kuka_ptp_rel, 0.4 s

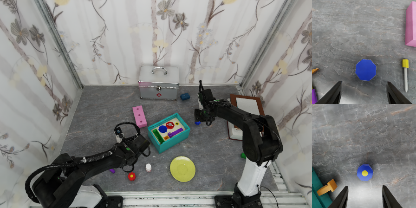R joints 16 108 77 -35 5 13, 421 -200 73, 38 1 -92, 3 -100 -1, 53. L joints -44 78 34 -30 -41 -67, 252 220 70, 62 33 -71, 47 -89 -1, 68. Camera -127 59 881, 63 -1 -78, -1 -100 0

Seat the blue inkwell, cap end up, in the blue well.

R: PTP_REL {A1 0.00, A2 -0.07, A3 0.14, A4 -0.21, A5 0.00, A6 0.00}
R: GRIP(54.6)
L: PTP_REL {A1 4.26, A2 0.56, A3 -4.83, A4 13.02, A5 2.41, A6 10.82}
L: GRIP(68.3)
